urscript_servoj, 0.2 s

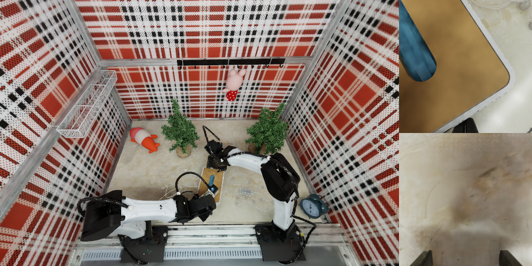R joints 41 113 77 -35 8 49, 341 -36 43, 34 11 -93, -12 -98 -15, 56. L joints -76 77 36 -18 -16 -26, 118 19 62, 39 -41 -82, -72 -69 1, 0. Camera -121 55 879, 65 0 -76, -1 -100 0
servoj([0.7207, 1.9684, 1.3384, -0.6093, 0.1408, 0.8473]) # right
rq_move(93) # right
servoj([-1.3276, 1.3445, 0.6253, -0.3146, -0.2782, -0.4461]) # left
rq_move(255) # left

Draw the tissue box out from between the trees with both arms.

servoj([0.7490, 1.9350, 1.3064, -0.6214, 0.1169, 0.8776]) # right
servoj([-1.3615, 1.3072, 0.5986, -0.3695, -0.3256, -0.4767]) # left
